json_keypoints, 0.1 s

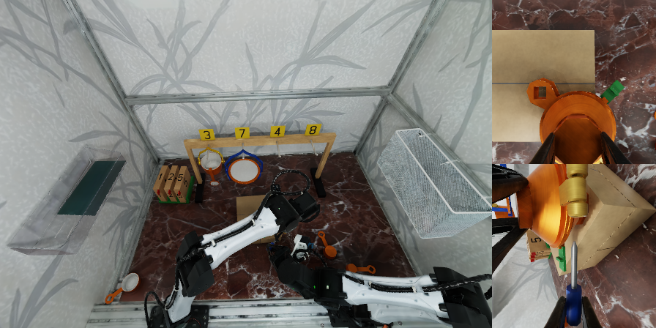R 180 -17 136, 73 47 -49, -36 -35 -86, 12. L 277 -43 171, 48 3 -88, 8 -100 0, 42. Camera -54 50 869, 65 1 -76, -2 -100 -3
{"right": {"points": [92.5, -73.2, 194.8, 186.2, -11.3, 149.4, 174.7, -22.6, 121.7]}, "left": {"points": [220.2, -47.4, 276.3, 279.7, -74.2, 171.0, 274.9, -12.5, 170.7]}}

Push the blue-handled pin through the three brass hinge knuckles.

{"right": {"points": [92.7, -74.6, 193.0, 184.0, -15.4, 141.5, 176.8, -22.5, 124.3]}, "left": {"points": [220.7, -45.9, 276.2, 279.3, -52.1, 171.2, 277.6, -32.1, 171.0]}}
